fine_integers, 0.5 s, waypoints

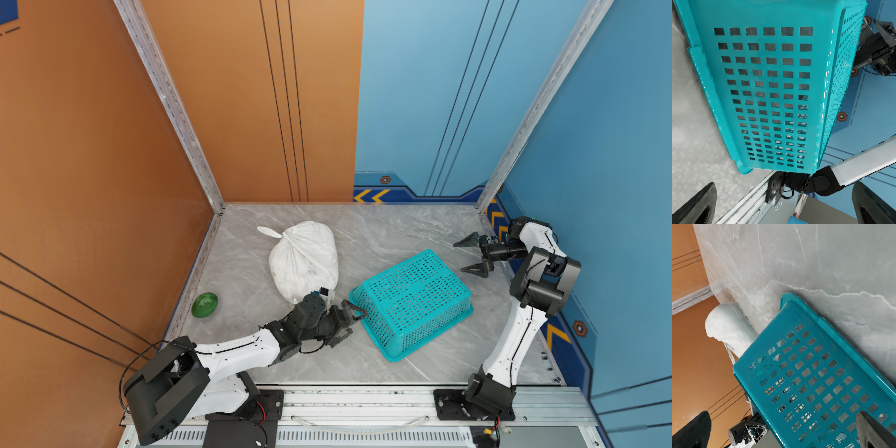R 409 -361 99, 18 83 -53, -51 -38 -77, 93. L 184 7 106, 28 -85 -45, 20 -41 89, 93. Camera -115 63 880, 65 0 -76, 0 -100 0
40851,-36055,9932,-20208,6745,1241,9272,18421,702,10566,20037,3788,1588,9278

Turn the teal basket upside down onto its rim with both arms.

done
